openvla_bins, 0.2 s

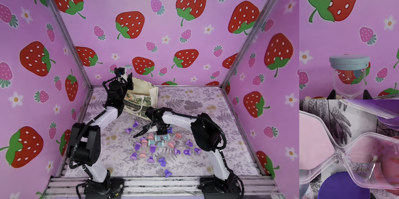R 80 210 935, 11 50 86, -9 -86 51, 43. L -125 -149 824, 21 -81 54, 98 16 -13, 32. Camera 880, 0 -64 -77

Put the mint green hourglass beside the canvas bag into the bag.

128 128 128 128 128 128 104 128 128 128 128 128 128 0
